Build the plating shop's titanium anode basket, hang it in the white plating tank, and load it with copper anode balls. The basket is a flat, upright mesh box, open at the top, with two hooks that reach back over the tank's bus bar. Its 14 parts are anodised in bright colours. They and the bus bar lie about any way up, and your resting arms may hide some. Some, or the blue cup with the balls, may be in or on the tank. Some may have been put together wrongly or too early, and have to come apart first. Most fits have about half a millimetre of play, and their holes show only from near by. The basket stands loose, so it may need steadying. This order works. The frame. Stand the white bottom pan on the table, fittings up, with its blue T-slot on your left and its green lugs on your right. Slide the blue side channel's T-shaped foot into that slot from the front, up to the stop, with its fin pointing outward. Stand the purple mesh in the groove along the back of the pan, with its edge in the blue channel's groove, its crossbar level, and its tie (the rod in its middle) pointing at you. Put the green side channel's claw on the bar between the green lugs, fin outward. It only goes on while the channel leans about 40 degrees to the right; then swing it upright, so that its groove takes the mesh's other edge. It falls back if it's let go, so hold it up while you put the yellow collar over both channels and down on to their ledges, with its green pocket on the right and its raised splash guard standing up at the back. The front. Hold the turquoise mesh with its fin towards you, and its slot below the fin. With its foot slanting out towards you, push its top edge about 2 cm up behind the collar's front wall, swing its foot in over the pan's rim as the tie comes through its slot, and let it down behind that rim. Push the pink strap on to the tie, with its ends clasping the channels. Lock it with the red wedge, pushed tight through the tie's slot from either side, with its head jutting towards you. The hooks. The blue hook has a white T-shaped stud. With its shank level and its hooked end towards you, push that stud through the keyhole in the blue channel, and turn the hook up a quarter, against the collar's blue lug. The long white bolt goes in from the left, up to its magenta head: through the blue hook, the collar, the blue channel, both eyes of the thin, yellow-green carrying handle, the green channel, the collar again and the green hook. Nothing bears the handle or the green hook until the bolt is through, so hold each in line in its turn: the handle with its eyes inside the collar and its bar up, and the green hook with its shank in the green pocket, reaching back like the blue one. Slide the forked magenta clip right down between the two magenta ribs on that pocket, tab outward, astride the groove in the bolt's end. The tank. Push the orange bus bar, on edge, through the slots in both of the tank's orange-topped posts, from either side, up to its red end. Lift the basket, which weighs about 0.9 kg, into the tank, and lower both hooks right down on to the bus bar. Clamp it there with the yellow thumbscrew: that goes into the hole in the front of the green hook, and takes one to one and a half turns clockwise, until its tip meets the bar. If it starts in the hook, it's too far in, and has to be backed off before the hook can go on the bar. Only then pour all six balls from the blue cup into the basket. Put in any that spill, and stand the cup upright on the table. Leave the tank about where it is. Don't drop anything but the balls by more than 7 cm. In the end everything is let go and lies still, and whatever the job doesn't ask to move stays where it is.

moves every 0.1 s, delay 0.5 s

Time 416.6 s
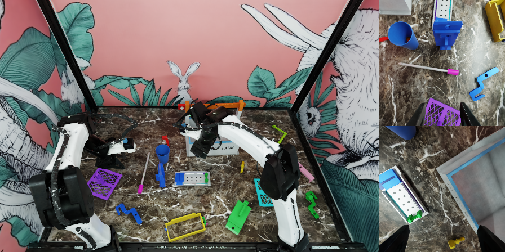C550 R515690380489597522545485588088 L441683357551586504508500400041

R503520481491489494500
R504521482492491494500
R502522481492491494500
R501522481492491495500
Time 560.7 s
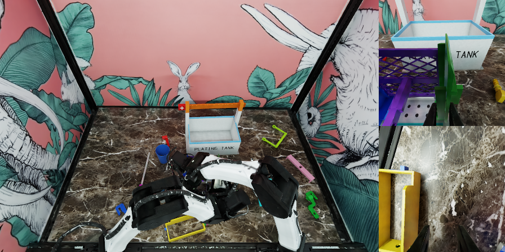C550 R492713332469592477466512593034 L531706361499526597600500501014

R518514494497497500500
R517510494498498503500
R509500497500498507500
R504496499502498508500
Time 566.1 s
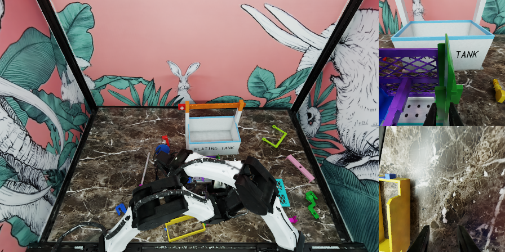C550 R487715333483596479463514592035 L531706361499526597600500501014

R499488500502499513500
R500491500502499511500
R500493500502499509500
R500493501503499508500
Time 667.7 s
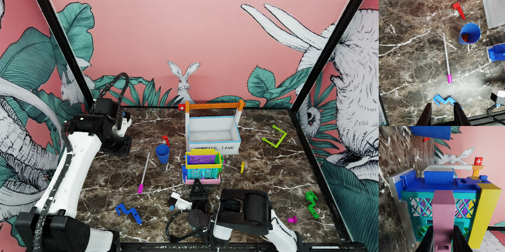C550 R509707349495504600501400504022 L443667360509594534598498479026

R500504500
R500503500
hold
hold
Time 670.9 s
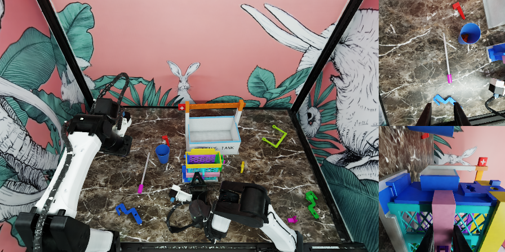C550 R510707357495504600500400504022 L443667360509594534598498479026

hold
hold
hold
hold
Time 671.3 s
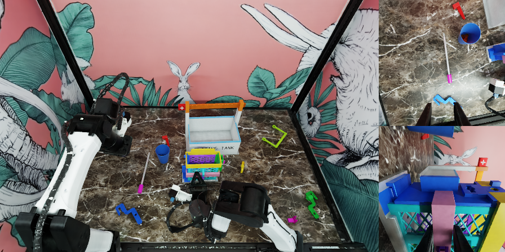C550 R509708357495504600500400504029 L443667360509594534598498479026

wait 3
R501499494 L503509512503506499500
R501499488 L506518523505512497500
R502499488 L506519524505512497500
R501498486 L509520531507516496500
R501498485 L512519535510519496500
R501498487 L510515531509517496500
R499497488499499502500 L511517533510518496505
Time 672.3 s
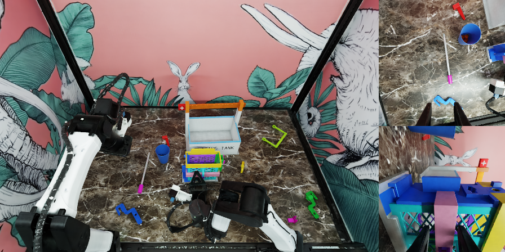C550 R509708357495504600500400504035 L443668361510594534597498478026

R497495489 L512518535511520495505
R498495491 L511515530510518496500
R493492492499499504500 L512518532510519495507
R489490494499498505500 L513518534511520495507
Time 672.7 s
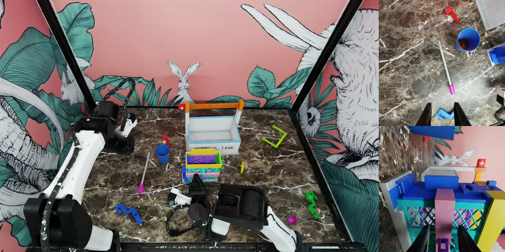C550 R509708353495504600499400504035 L445676369517592535594496465026

R489489496500498505500 L511514529510518495500
R485487497500498506500 L512517530510519495508
R482487497499497506500 L513518532510520495508
R484487497499497506500 L512514528509518495505
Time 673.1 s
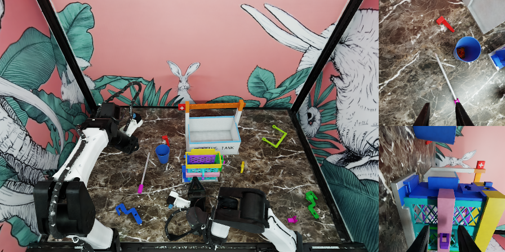C550 R508708351494504600499400504035 L447684377526589537587495451031

R482486497498496507500 L512515531510519495500
R481486498498496507500 L513510536513520494500
R482488498498496506500 L512503534513518494500
R480487497498495506500 L513507534513519494500
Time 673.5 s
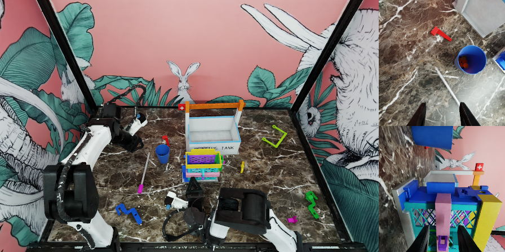C550 R505707350492505600501400505035 L450691385536586537578494437042

R480486497498495506500 L513509534513520493500
R482486497498495506500 L512506531512518494500
R480484497498495507500 L512511531511519493500
R479483497498495507500 L513512532511520493500
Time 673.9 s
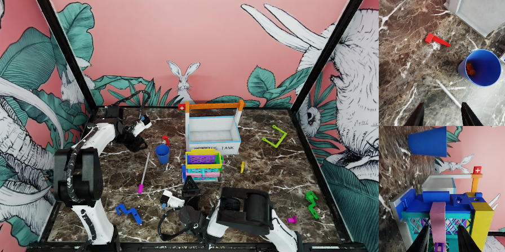C550 R501705350491506599505400506035 L452700393545583533566494425044

R481484496498495506500 L512508528510518493500
R480482496498494507500 L513512526509519493500
R478480496497494507500 L514514525509520493500
R480481496497495507500 L512510522508518493500
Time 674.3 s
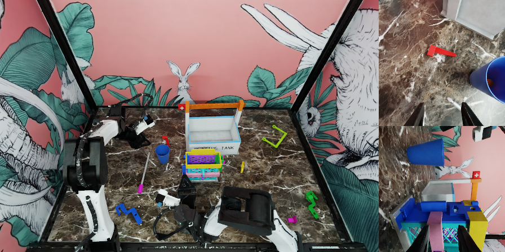C550 R496703351489507599508401508035 L455707401554578531554497416044

R475475495497494509500 L510505509505512494500
R472472495496493510500 L508498498502508495500
R468466497494493511500 L506491497501505495500
R467461498493492512500 L505492498500504496500
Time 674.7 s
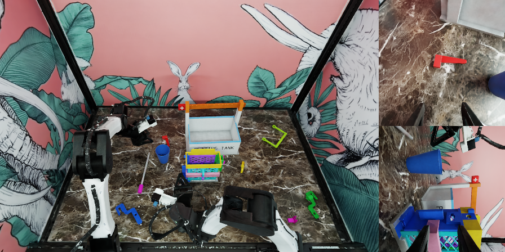C550 R492701351486508599511401510035 L457713411562574528539502408044

R479461510492495511500 L505492498500503496500
R491466522491497509500 L504493499500502496500
R499475525491498506500 L504496498500501497500
R509479532491500505500 L503497499
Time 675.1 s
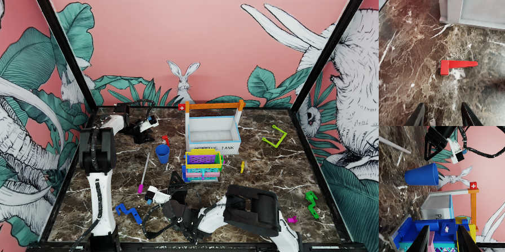C550 R485696351482510598517402513035 L459717415566571525529506405044

R512479532491501505500 L502498500
R509479524492500506500
R510475524493500507500
R513473525493500508500
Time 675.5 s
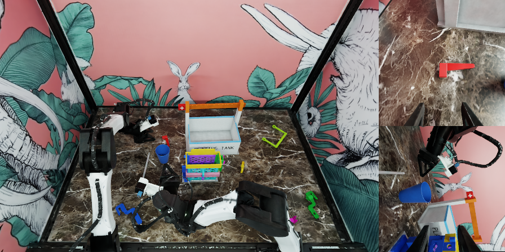C550 R479686355477514596526405520035 L459716415568569524528506404044

R516472526492501508500
R519470527492502508500
R520470524492502509500
R520472521493502509500
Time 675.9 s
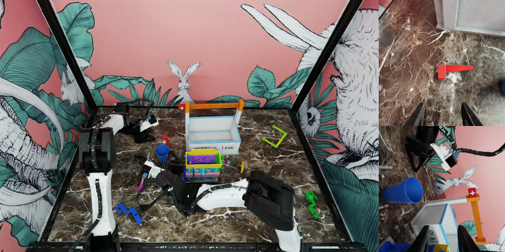C550 R483683366481521596528408526035 L460715415569568524527506404044

R522473519492502509500
R524473519492502509500
R527471518492503509500
R529469517492503510500
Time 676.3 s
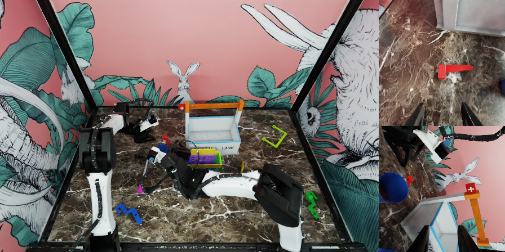C550 R489678376484527595533411531035 L460715415569568524527506404044

R532468515492504510500
R534469513491504511500
R525474507493502509500
R526475504493502509500
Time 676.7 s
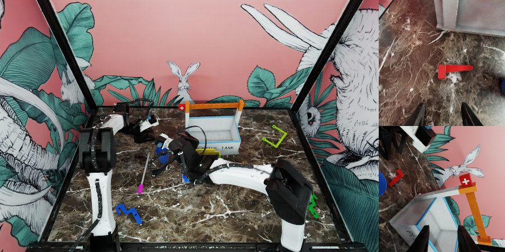C550 R497674384488534593539415536035 L460715415569568524527506404044

R529476502492503510500
R534473503491504511500
R541473503492506512500
R544476500492507511500
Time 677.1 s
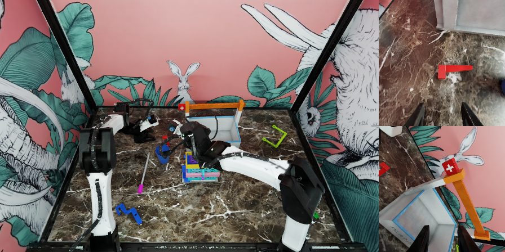C550 R508668391492541591547421540035 L460715415569568524527506404044

R543482497491507511500
R528486495493504509500
R526496493493504507500
R526506491493504506500
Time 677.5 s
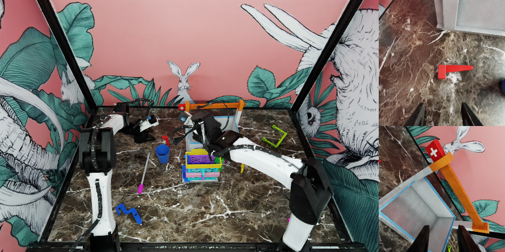C550 R518664395494548587554428544035 L460715415569568524527506404044

R532513490492505506500
R528512490494504505500
R528515489494505504500
R527517488494505505500
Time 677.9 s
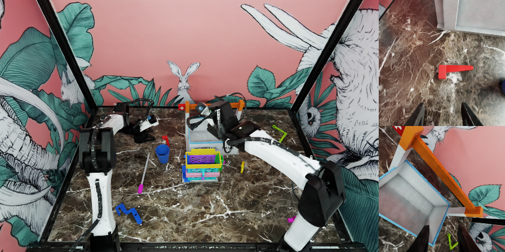C550 R532662397499555583562435544035 L460715415569568524527506404044

R531520486493506505500
R526514489494505505500
R526513488494505505500
R526516485494505505500
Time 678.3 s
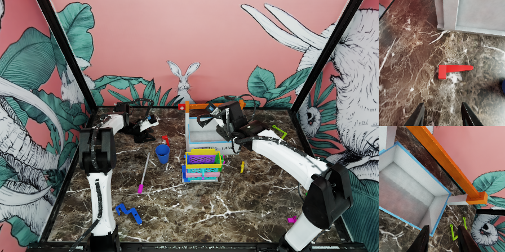C550 R542666396503561579566440544035 L460715415569568524527506404044

R529520481493506505500
R524516484494505505500
R519512485496505505500
R515510486496504505500
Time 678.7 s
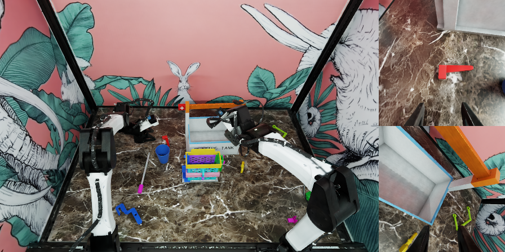C550 R551673394507567574570444544035 L460715415569568524527506404044

R514510485496504505500
R512507487497503505500
R510506488497503504500
R508505489498502504500
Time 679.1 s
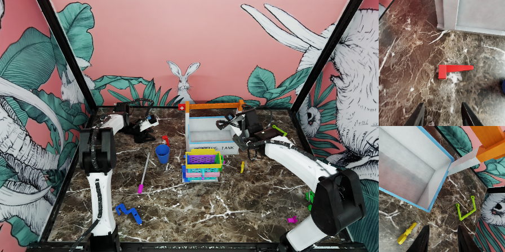C550 R560680390511572569574448543035 L460715415569568524527506404044

R507504490498502503500
R506504489498502503500
R506503490499502503500
R506503490499502503500
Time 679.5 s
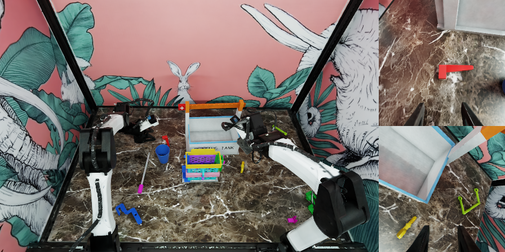C550 R565684388512575566577451541035 L460715415569568524527506404044

R505502491499501503500
R502499494500501503500
R501498495500500503500
R500497495500500503500
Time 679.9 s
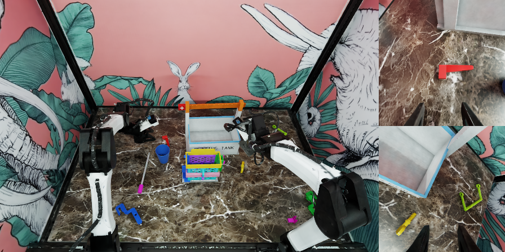C550 R567686386513576564578453541035 L460715415569568524527506404044

R500497495
R500497495
R500498495
R500500496
